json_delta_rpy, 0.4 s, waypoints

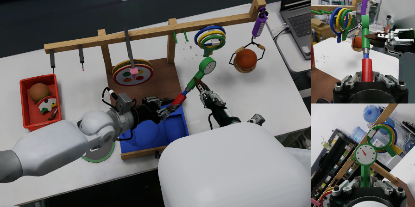R 512 -208 248, 97 21 -8, 6 -58 -81, 22. L 479 -130 195, 24 -87 -42, -92 -34 19, 25. Camera -31 79 1314, 42 -12 -90, -27 -96 0

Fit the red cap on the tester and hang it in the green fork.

{"right": {"position": {"x": 0.0, "y": -0.1, "z": 0.0}, "grip": 0.00}, "left": {"position": {"x": 5.5, "y": -9.0, "z": 6.1}, "rotation": {"roll": 0.1, "pitch": -0.2, "yaw": 0.1}, "grip": 0.00}}
